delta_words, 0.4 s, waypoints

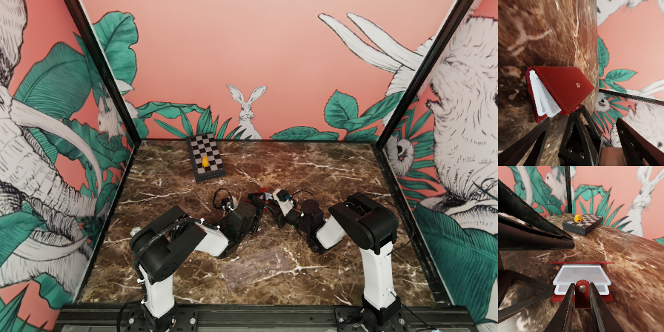R 88 825 496, -74 22 63, 64 -2 76, 21. L 51 801 476, 44 40 81, 19 -92 35, 90. Camera 878, 1 77 64, 100 -2 0

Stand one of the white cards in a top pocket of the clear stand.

R left 3 down 15 near 9 tipnear 2 ccw 2 tipright 1 close 6 L right 0 tipaway 0 open 1
